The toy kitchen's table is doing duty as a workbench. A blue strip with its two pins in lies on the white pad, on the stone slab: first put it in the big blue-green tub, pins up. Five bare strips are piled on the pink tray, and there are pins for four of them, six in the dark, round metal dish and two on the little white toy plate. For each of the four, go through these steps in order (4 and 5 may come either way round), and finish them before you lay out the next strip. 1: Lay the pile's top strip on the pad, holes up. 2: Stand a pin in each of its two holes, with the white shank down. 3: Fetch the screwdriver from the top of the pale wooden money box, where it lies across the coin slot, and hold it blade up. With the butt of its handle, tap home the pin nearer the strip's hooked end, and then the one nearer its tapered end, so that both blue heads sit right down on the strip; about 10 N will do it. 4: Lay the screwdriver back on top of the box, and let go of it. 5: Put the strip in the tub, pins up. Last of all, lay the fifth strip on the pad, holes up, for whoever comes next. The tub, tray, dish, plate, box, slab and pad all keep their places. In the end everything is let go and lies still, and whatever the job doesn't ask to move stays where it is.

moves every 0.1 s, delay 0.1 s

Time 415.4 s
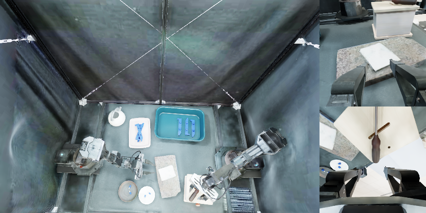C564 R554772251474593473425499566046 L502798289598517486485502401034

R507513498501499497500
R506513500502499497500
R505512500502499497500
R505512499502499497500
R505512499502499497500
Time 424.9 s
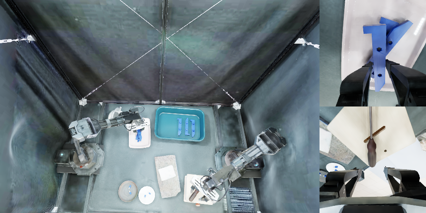C564 R556775251477594474425500566046 L471804351497600499595504530019

L521482464502511497490
L518485472501508497490
L518486473501508497490
L519486472501509497490
L523486464501511497490
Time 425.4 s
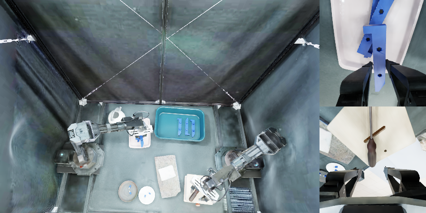C564 R556775251477594474425500566046 L477801338497600500599503517019

L519487472501508497490
L520489473501508497490
L521490471501509498490
L524491465500511498490
L519494472500508499490
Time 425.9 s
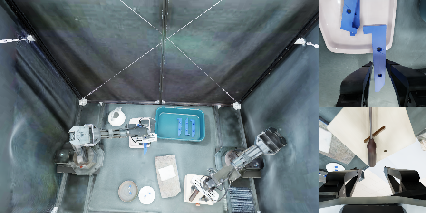C564 R556775251477594474425500566046 L485798325498600501600502502019

L519496473500508499490
L522497472500509499490
L526496465500511498490
L520496472500509498490
L521497473500509498490
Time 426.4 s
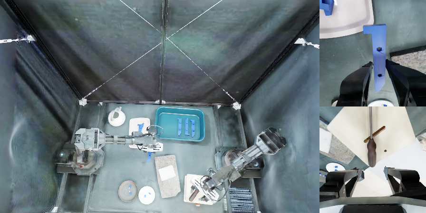C564 R556775251477594474425500566046 L493798313498600501599502489019

L525498472500510499490
L528498467500512499490
L521497473500509499490
L522497474500508498490
L526499474500509498490
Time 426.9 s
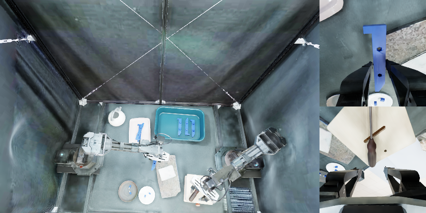C564 R556775251477594474425500566046 L502799303498600501597503477019

L531500469500511498490
L522498474500509498490
L523499475500509498490
L525500477499509498490
L525500477499509498490
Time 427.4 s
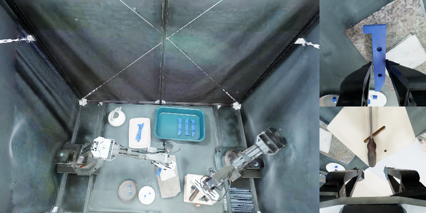C564 R556775251477594474425500566046 L512802293497600501593503464019

L522499478499508498490
L517497483500507498490
L513498486500505497490
L511499490500503497490
L509498492499502497490
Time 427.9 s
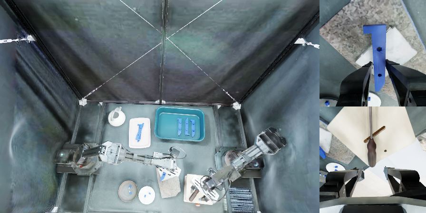C564 R556775251477594474425500566046 L518805287497600502590504457019

L508498494499502497490
L507498494499502497490
L506498495
L505498495
L505498495
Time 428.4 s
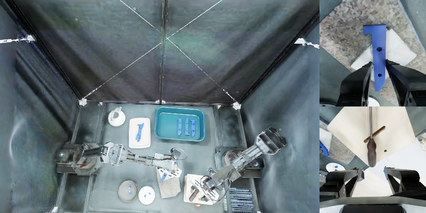C564 R556775251477594474425500566046 L519808287497600501590503456019

L504499495
L503498496
L502498496
L502498496
L502498496
L502498496
L501498496
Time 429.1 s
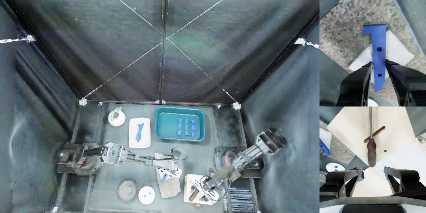C564 R556775251477594474425500566046 L520808287499600501590502456019

L501498496
L501498496
L501498496500500499514
L501498496500500499514
L501498496500501499511
L500497499
L500497501
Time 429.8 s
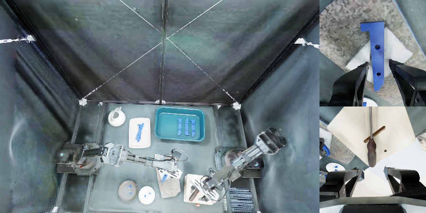C564 R556775251477594474425500566046 L520808285499600501589501455032

L500497502
L501497502
L501490501
L500483501
L501477500
L503472500
L490475495498499499500
L475481490495499500500
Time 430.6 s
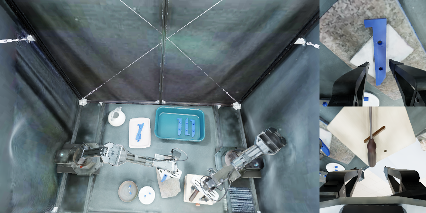C564 R556775251477594474425500566046 L518804285497600501589503455032

L468486487494499501500
L464490486494499501500
L462492484494499501500
L463493485494499501500
L462495485494499502486
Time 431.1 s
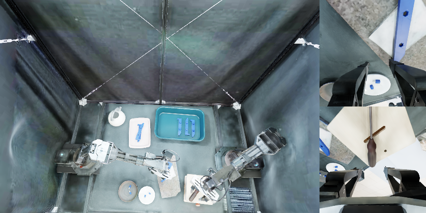C564 R556775251477594474425500566046 L503801280495600492590501456032

L461496485494499503486
L462497486494500502493
L462500485494500502500
L461502485494499503500
L462504485494500503500
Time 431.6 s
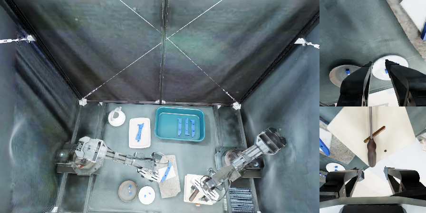C564 R556775251477594474425500566046 L486800274492598484591501458019

L462507486494500503500
L462510486494500503500
L465512487494500503500
L476509491496500502500
L480508493496499502500
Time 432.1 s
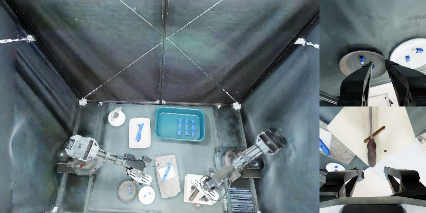C564 R556775251477594474425500566046 L472804269489596476591500458019

L481509494497500502500
L482510494497500502500
L484509494498500502500
L486507495498500502500
L488506495
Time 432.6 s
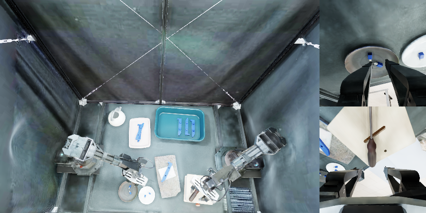C564 R556775251477594474425500566046 L466806267488595472591500458019

L489506496498500502500
L489507496
L489506497
L490505497499500502500
L493504497
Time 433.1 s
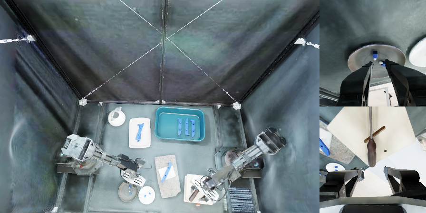C564 R556775251477594474425500566046 L463808265487595471591500459019

L495503498
L496503499
L496503499
L496503499
L496503499
L496503499
L497502500
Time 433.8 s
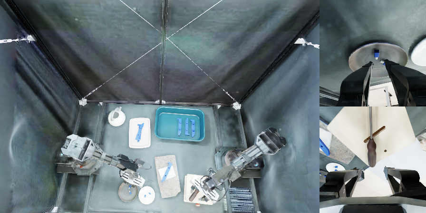C564 R556775251477594474425500566046 L463808265486594470591500459019

L498502500
hold
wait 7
L499503500499503500500
L499506500499504499500
L499508500
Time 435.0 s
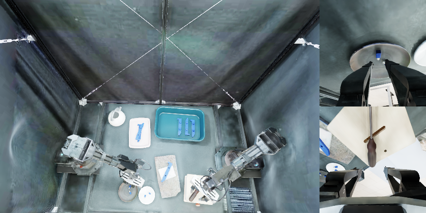C564 R556775251477594474425500566046 L462810265485594470590500456019

L501508500
L502506500
L501506500
L500507500
L500507500
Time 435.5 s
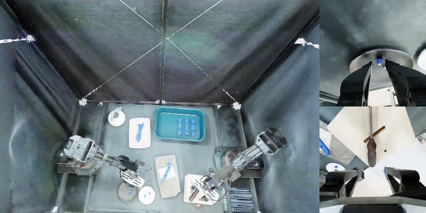C564 R556775251477594474425500566046 L462813265485594470589500455019

L501504500
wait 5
L501499500
L501498501
L501498501
hold
hold
hold
L500499500500500500495
L500499500500500500495
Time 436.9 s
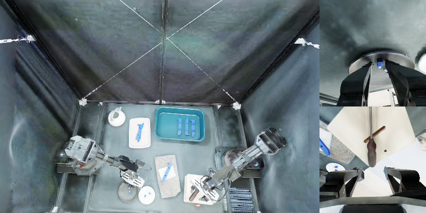C564 R556775251477594474425500566046 L462814265485594470590500455017

L500499500500500500492
L501499500500500500493
L501499500500500500495
L501499500500500500495
L502499500500500500495
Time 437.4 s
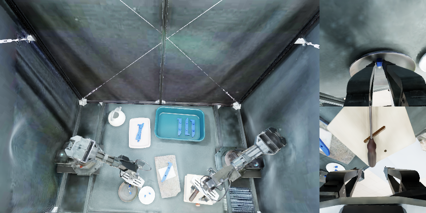C564 R556775251477594474425500566046 L461814265485594470589500455008

L501499499500500500495
L501495499500500499505
L501490500
L502486499
L502484499
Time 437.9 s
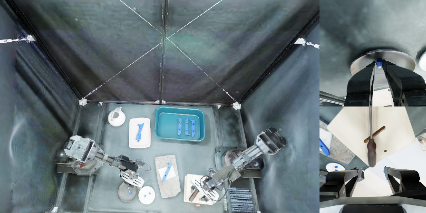C564 R556775251477594474425500566046 L461812265484594470589501455008

L508485502500503492500
L515486505500506484500
L518487507501507480500
L517489508502507479500
L517490509503508479500
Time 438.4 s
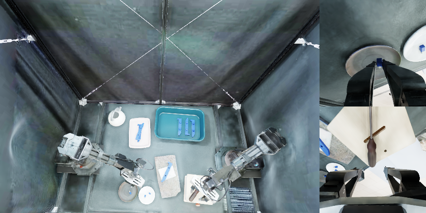C564 R556775251477594474425500566046 L468806267502596472584483449008

L517491509503509479500
L517491509504510479500
L518491509505509479500
L518492509505509480500
L519492509506510480500
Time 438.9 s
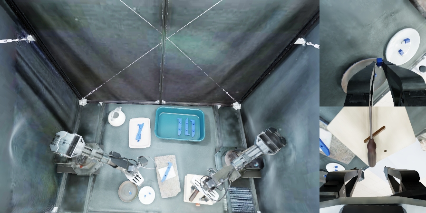C564 R556775251477594474425500566046 L477802271529592475568462437008

L520493510507510480500
L522493511508509480500
L524494511509509480500
L525495512509509481500
L526496513510509481500
